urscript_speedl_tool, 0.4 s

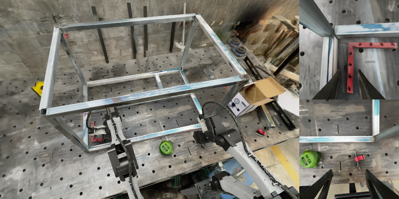R 315 808 306, -9 91 40, 98 0 22, 73. L -250 907 322, -52 84 -16, -22 4 97, 40. Camera 954, 3 83 55, 100 -3 0

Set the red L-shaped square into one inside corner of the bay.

speedl(in_tool([0.000, 0.000, 0.000, 0.00, 0.00, 0.00]), a=5) # right
rq_move(53) # right
speedl(in_tool([-0.026, -0.005, 0.036, -0.03, 0.01, 0.03]), a=5) # left
rq_move(144) # left
